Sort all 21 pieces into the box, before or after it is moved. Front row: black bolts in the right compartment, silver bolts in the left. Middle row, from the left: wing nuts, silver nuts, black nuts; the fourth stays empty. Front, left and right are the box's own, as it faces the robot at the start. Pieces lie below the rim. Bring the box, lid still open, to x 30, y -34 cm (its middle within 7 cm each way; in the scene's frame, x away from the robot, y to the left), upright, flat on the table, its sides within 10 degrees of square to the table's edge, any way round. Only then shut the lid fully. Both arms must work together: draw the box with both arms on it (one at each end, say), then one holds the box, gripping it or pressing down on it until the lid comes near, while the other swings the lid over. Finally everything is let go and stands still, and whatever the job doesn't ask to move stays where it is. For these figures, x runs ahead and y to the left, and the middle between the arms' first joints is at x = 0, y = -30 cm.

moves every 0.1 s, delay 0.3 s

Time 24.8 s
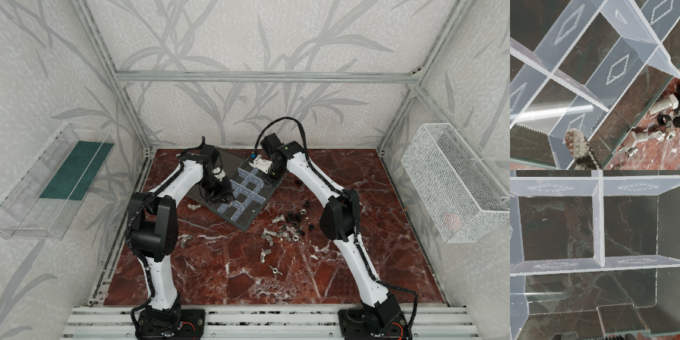C551 R513703404481594528557488581035 L477698378547588504587453517023

R501497501
hold
hold
hold
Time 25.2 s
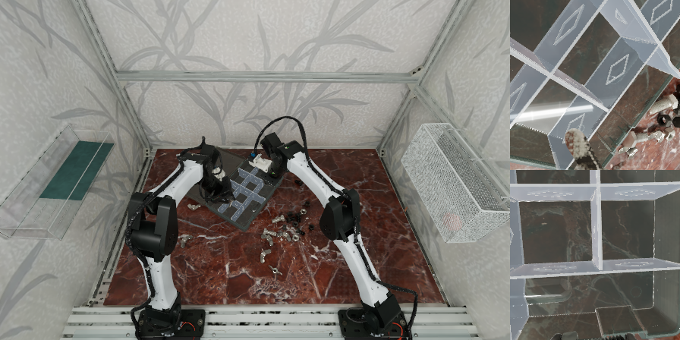C551 R512702404480594528557488581035 L477698378547588504587453517023

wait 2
R497508501 L501509501
R492516501501499501490 L503518503
R490528503 L505526504
R489538502 L506532503
R488532502500498500490 L505531501
R487530503 L505525501
R490532501 L505518501
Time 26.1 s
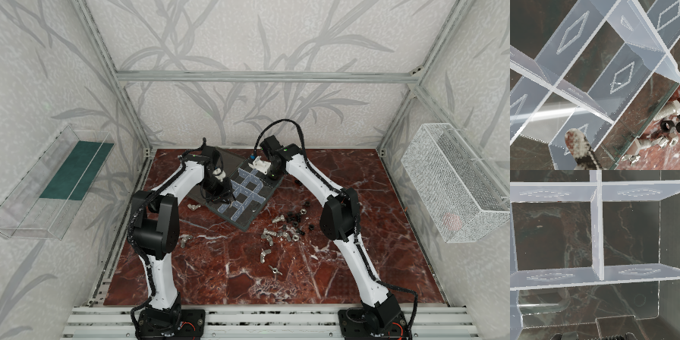C551 R512707405480594529557487581035 L477702379547588504587453518023

R492538498497499498490 L505515500
R495540495496499497490 L504511499
R496539494495499497490 L503510498
R497534493495499497490 L502508497500500501514
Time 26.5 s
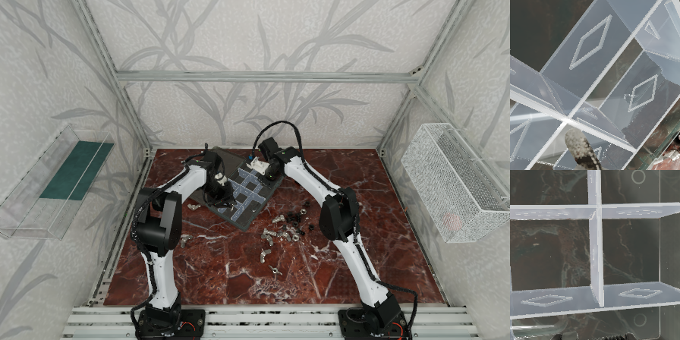C551 R509708408477592533557485581034 L478709380547588504586453518023

R497529494496500497490 L502507497500501501506
R498527494496500497514 L502508496500501501506
R498526493496500497506 L502508496
R501513490495500497500 L500493496
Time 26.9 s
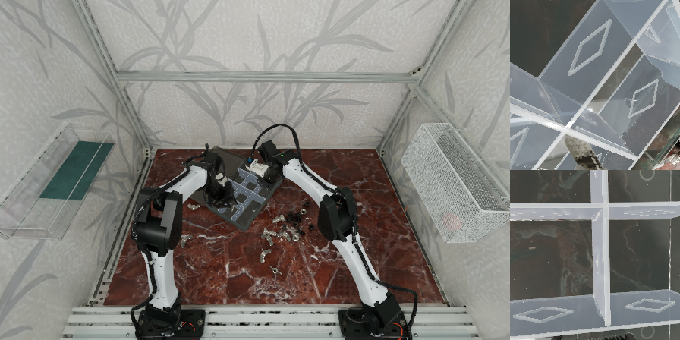C551 R508712408477592532557486581034 L478709381547588505586453519028

R505500486495500497500 L498476499502500500500
R516478479493507499500 L496459494503502502500
R526454473492513501500 L495444489505504503500
R541446466487530504500 L505448470508513510500
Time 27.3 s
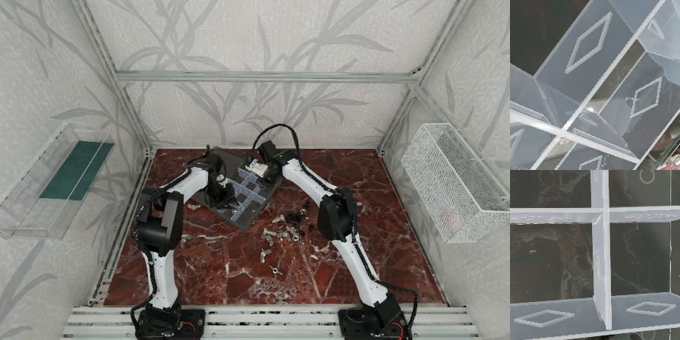C551 R508712408477592532557486581040 L479710379547588504587453518030

R552445463483546507500 L516460451510522515500
R561467459477560507500 L530478434510532522509
R567491457472569505500 L534492426510538526509
R567507456471572502500 L535500432509539527506
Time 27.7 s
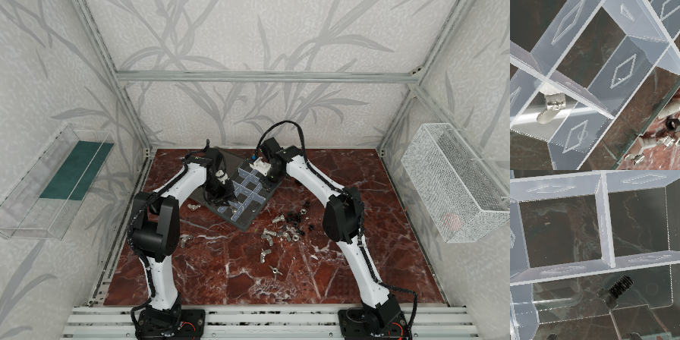C551 R513702401480594528568493573040 L480700376543590505589457512030

R563510455473573500500 L534501440509539527500
R557516461478569499500 L526513446506535525500
R552521467484566498500 L519526451504532524500
R540528475488550496500 L510528470503522518500
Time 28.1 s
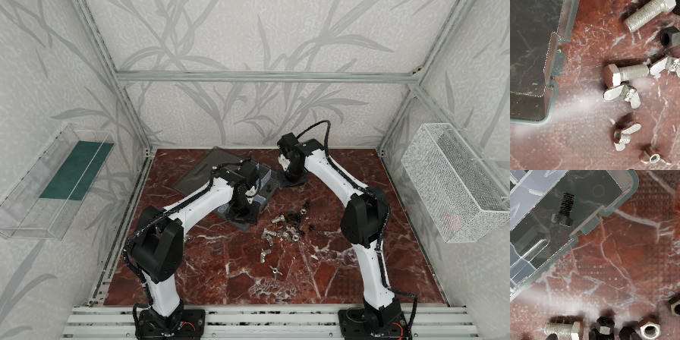C551 R531697391489598517598508518040 L497698352524597498593477470038

R528531483490535495500 L504523486503514512500
R516520492495520496500 L497510499503506506500
R511511495497511496500 L494503505503503504500
R510508495497506496500 L494500504502502503500
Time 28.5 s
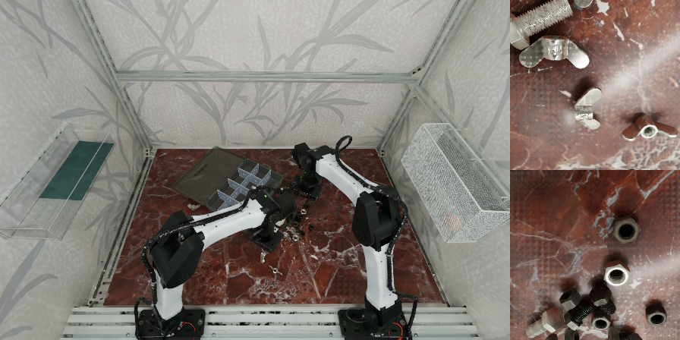C551 R544704381496600502591504460040 L508705335504600497580495440039

R510507494497503496500 L494500503502502503500
R510507493496502496500 L493500503501501503500
R510507492496501496500 L494500503
R509506493497501496500 L494500502
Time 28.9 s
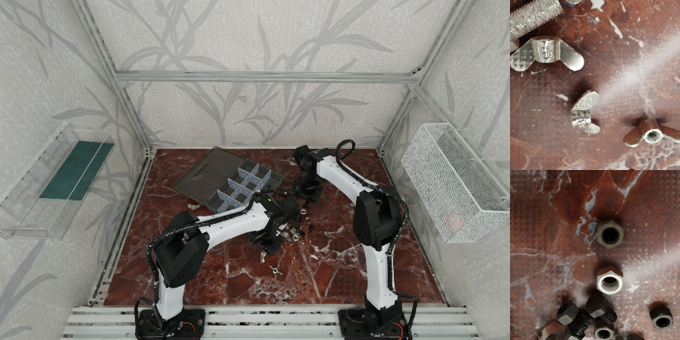C551 R545707381496600502586504449040 L508707335502600498578497438039

R507505493497501497500 L496500501
R505503495498500498500 L497500501
R503501497 L498500500
R502500498
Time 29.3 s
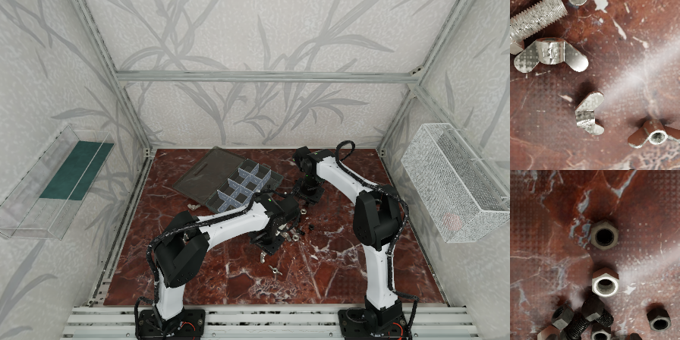C551 R546708380498600501585502448040 L508707336501600499578499437039

hold
hold
hold
hold
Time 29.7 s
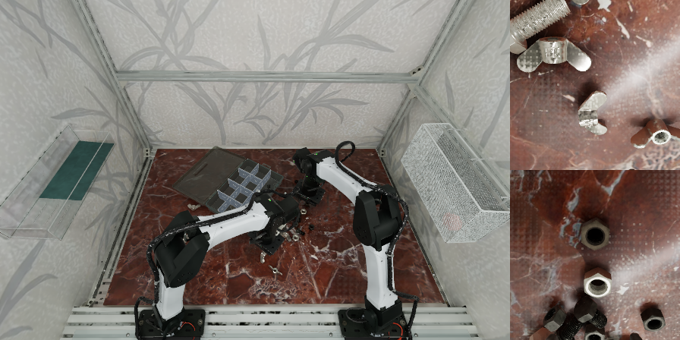C551 R547708380499600500585501448040 L507707336500600500577500437039

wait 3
R499507501500501500500 L502507501501499499500
R498515502500502500500 L503515502501498498500
R498525503501503500500 L502526502501497498500
R497531505501504501500 L502534501501496499500
R497531506502503501500 L503531502501496499500
